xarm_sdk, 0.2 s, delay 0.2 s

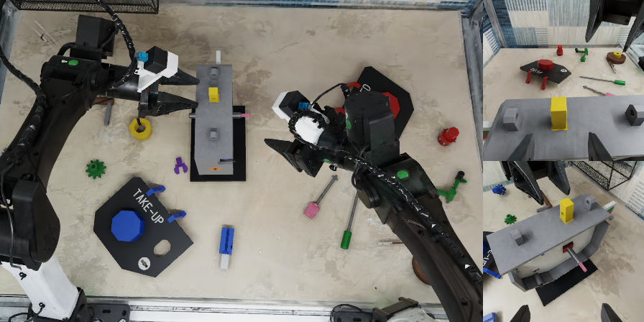R 329 -77 254, 45 73 -52, 86 -50 3, 57. L 402 86 237, 0 -96 -27, -100 0 0, 40. Camera 33 -11 1002, 30 0 -95, 3 -100 1
right.set_servo_cartesian([329.0, -76.7, 254.1, 176.8, -58.9, 62.4])
right.set_gripper_position(514)
left.set_servo_cartesian([401.7, 86.3, 237.1, -179.7, -74.2, -90.2])
left.set_gripper_position(358)

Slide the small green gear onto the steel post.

right.set_servo_cartesian([329.0, -76.8, 254.3, 176.8, -58.9, 62.4])
right.set_gripper_position(524)
left.set_servo_cartesian([390.5, 114.3, 240.4, -195.2, -60.7, -62.6])
left.set_gripper_position(365)
